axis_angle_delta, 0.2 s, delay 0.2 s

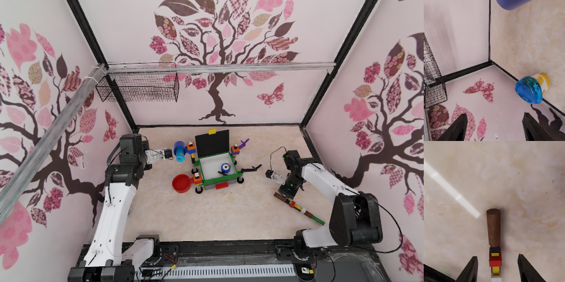R 226 -293 73, 0 -1 -100, 78 -62 1, 48. L 324 333 296, 78 19 -60, -60 -4 -80, 62. Camera -125 60 888, 64 -1 -77, -3 -100 -1

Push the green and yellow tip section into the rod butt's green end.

right position: -0.3 0.1 -2.4; rotation: 0.64 0.33 0.69 0.7; gripper: 4.8
left gripper: 6.2
